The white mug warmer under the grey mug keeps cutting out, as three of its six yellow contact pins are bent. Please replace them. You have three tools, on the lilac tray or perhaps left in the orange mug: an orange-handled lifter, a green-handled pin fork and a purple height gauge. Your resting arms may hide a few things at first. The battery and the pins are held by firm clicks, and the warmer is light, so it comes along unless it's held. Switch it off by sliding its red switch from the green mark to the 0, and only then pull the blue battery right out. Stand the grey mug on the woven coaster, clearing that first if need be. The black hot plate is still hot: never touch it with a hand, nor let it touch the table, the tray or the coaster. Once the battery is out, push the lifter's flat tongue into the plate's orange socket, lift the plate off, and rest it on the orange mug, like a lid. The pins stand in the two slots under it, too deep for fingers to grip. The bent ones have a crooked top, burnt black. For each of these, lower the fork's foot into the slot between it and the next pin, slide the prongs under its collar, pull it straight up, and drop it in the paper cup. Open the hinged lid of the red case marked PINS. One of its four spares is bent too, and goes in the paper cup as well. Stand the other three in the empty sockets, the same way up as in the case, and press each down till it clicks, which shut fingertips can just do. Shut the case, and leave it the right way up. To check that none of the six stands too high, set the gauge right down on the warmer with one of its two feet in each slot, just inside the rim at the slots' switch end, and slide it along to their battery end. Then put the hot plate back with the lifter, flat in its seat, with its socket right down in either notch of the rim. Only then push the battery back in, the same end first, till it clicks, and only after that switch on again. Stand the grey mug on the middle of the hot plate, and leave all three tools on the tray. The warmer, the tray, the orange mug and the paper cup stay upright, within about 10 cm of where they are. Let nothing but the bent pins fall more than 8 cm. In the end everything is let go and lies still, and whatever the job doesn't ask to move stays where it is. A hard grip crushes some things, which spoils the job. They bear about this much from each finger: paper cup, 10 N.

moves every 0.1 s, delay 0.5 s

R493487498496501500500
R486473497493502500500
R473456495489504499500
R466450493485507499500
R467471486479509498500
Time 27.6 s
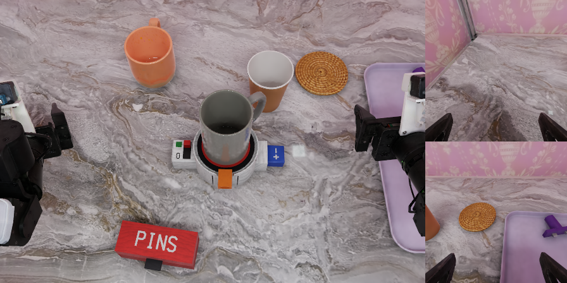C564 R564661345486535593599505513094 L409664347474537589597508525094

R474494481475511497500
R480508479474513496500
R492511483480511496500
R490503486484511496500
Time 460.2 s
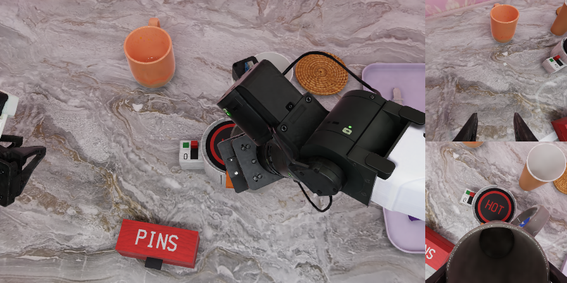C564 R508637313481586547592499540082 L425643319534566567590498456040

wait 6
R495502510
R489504521
R484507529
R484507530
R485505525
R487504519501498502490
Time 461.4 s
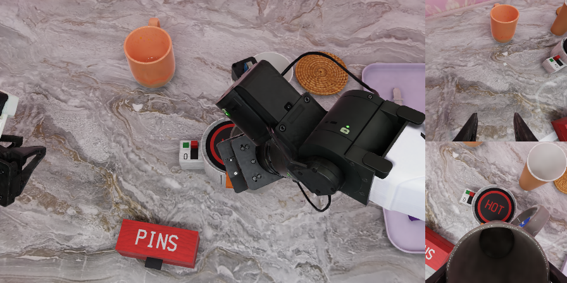C564 R508638313481587546592498540082 L425643319534566567590498456040

R489504515501497503490
R491504512500498502490
R492504510
R492503510
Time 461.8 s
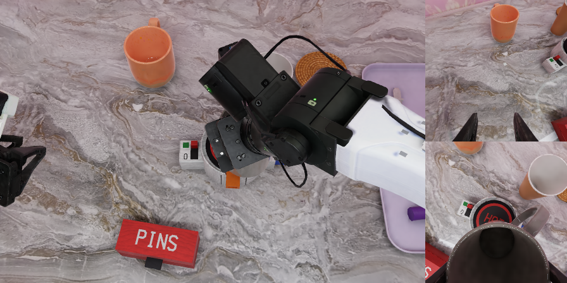C564 R504640322484587547592497539082 L425643319534566567590498456040

R495502506
R497504503
R498506501
R498509501
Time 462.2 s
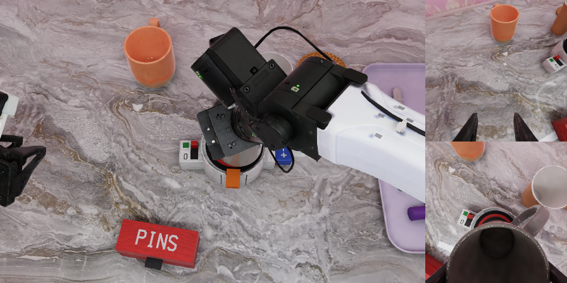C564 R501642327483586547592497539082 L425643319534566567590498456040

R499510500
R500511498
R502512497
R502512497
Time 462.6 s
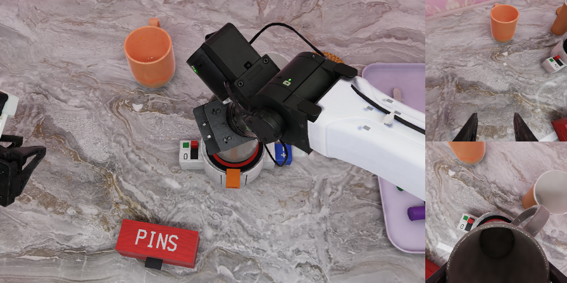C564 R500643329483586548592497539082 L425643319534566567590498456040

R502512496
R502512496
R502510497
R501505498
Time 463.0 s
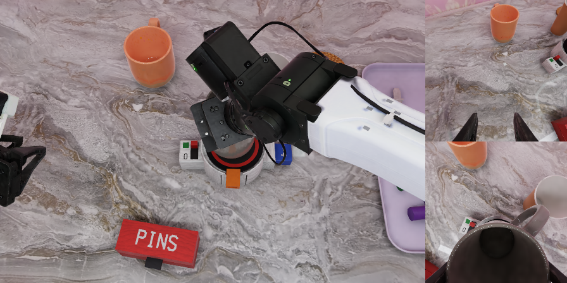C564 R499642330481585549592498539082 L425643319534566567590498456040

hold
hold
hold
hold
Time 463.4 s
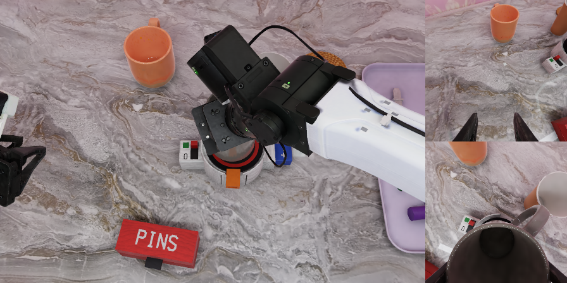C564 R500644329481586548592498540082 L425643319534566567590498456040

hold
R501502500
R502504500
R502503500
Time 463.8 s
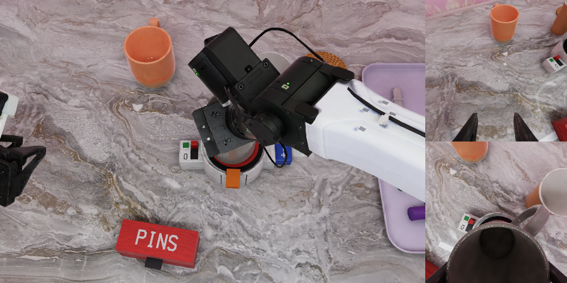C564 R500645329481586547591498540082 L425643319534566567590498456040

R502503499
R503503498
R503503498
R503503498
R503503498
R503503498
R503503498
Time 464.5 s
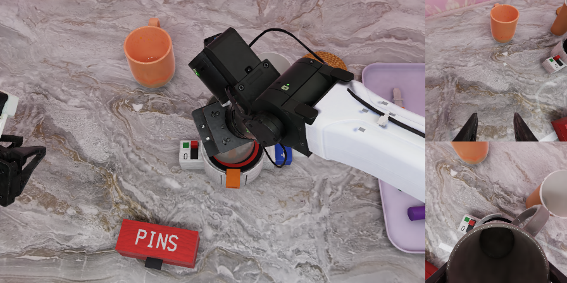C564 R499645329480586547591499541082 L425643319534566567590498456040

R503503498
R502503499
R502503499
R502503499
R502503499
R502503499
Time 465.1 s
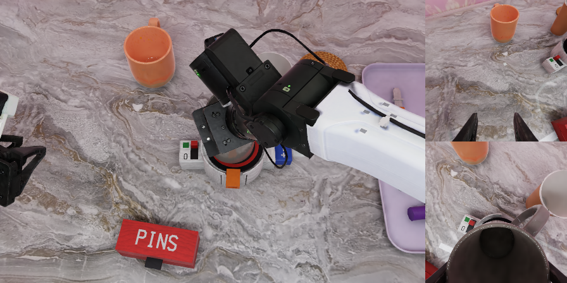C564 R499645329480586548591499541082 L425643319534566567590498456040

R502503498
R502503499
R502503499
R502503499
R502503499
R502502499
R502502499
R502502499
R502502499
R502502499
R502502499
R502502499500500499514
R502502499500500499513
R502502499500500499512
R498499500
R495497501
R495497501
R496486499
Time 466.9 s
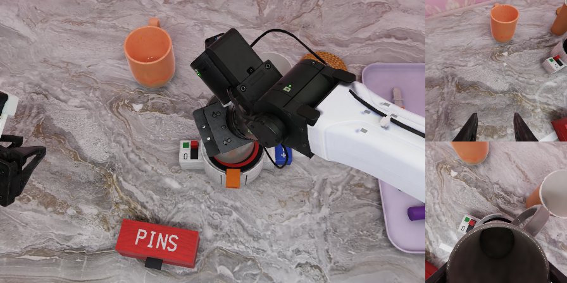C564 R500646329480586547592499540087 L425643319534566567590498456040

R497476496
R499465494
R499455492502500503500
R501443487502499503500
R505435482502500503500
R509428477
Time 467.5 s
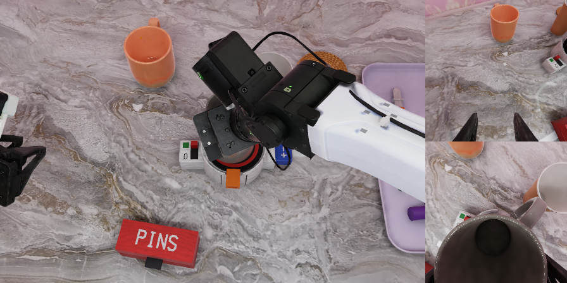C564 R502646329483587546592497540093 L425643319534566567590498456040

R513427473
R515437473
R516448475
R514469481
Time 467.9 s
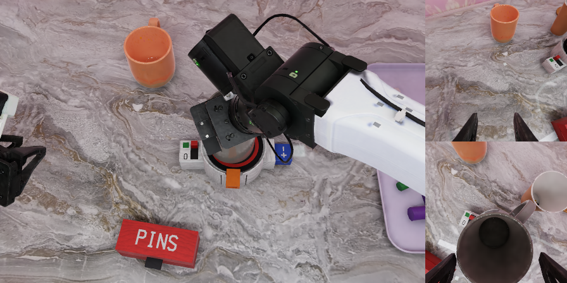C564 R501637327482587546591497541093 L425643319534566567590498456040

R511483486
R508494490
R504494493
R502492495
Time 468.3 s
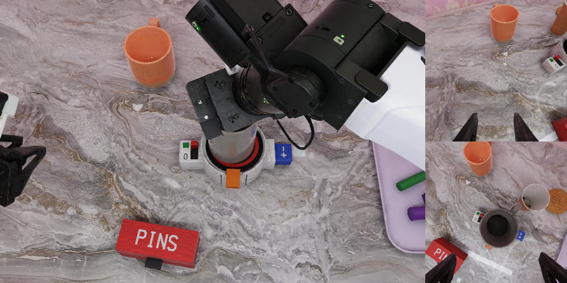C564 R501616323479585549591499541093 L425643319534566567590498456040

R501491496
R500491497
R500491498
R500493499
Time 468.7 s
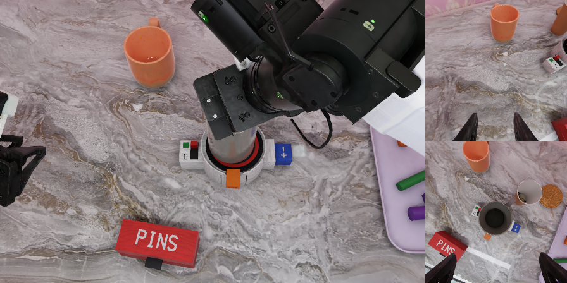C564 R504612320482586547591497541093 L425643319534566567590498456040

R501494499
R501496500
R501498500
hold
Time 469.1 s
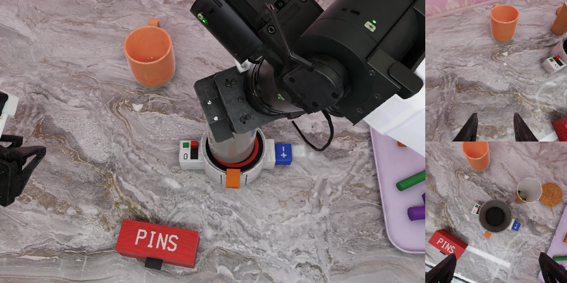C564 R504612319482587546592497540093 L425643319534566567590498456040

hold
hold
hold
hold
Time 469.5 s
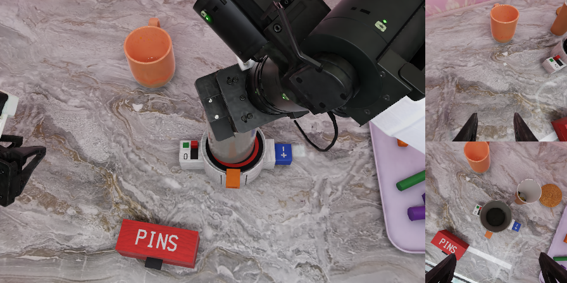C564 R504610318481586547592498540093 L425643319534566567590498456040

hold
hold
hold
hold
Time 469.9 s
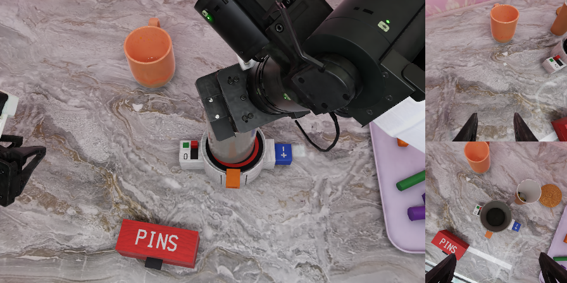C564 R504610318481586548592498540093 L425643319534566567590498456040

hold
hold
hold
hold
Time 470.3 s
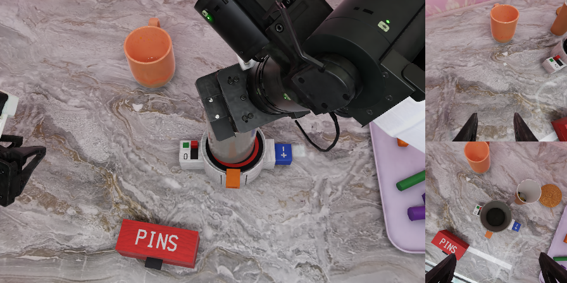C564 R504610318481586548592498540093 L425643319534566567590498456040

hold
hold
hold
hold
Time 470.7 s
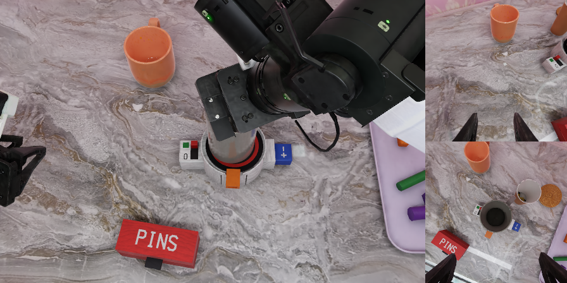C564 R504610318481586548592498540093 L425643319534566567590498456040

done
